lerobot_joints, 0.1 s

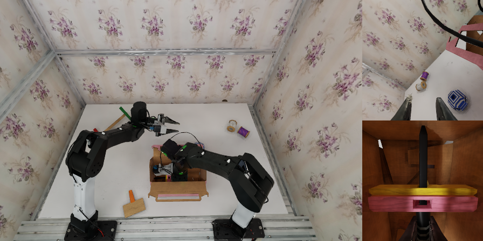R joints 49 96 64 -48 -6 -41, 203 -44 71, 4 18 -98, 100 1 4, 15. L joints -25 119 79 31 74 56, 380 -48 220, -15 -99 -5, -67 14 -73, 32. Camera -141 -57 885, 65 -1 -76, -1 -100 1
{"right_j1.pos": 48.8, "right_j2.pos": 96.4, "right_j3.pos": 64.5, "right_j4.pos": -48.4, "right_j5.pos": -5.7, "right_j6.pos": -41.2, "right_grip.pos": 17, "left_j1.pos": -24.7, "left_j2.pos": 119.5, "left_j3.pos": 78.6, "left_j4.pos": 30.9, "left_j5.pos": 74.1, "left_j6.pos": 56.1, "left_grip.pos": 35}

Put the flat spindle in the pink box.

{"right_j1.pos": 49.3, "right_j2.pos": 98.8, "right_j3.pos": 61.4, "right_j4.pos": -45.7, "right_j5.pos": -5.9, "right_j6.pos": -40.8, "right_grip.pos": 0, "left_j1.pos": -24.7, "left_j2.pos": 119.5, "left_j3.pos": 78.6, "left_j4.pos": 30.9, "left_j5.pos": 74.1, "left_j6.pos": 56.1, "left_grip.pos": 36}
